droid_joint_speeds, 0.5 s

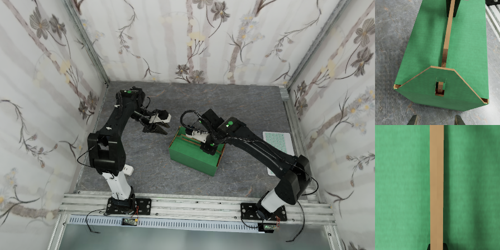R joints 46 94 85 -62 -7 -22, 240 -27 164, 11 31 -95, 93 -35 0, 6. L joints -6 105 93 -85 53 102, 303 147 194, -17 -77 -61, -98 22 -1, 32. Camera -122 33 974, 50 2 -86, 4 -100 0

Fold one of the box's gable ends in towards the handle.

[0.00, 0.00, 0.00, 0.00, 0.00, 0.00, 1.00, 0.00, 0.00, 0.00, 0.00, 0.00, 0.00, 0.66]
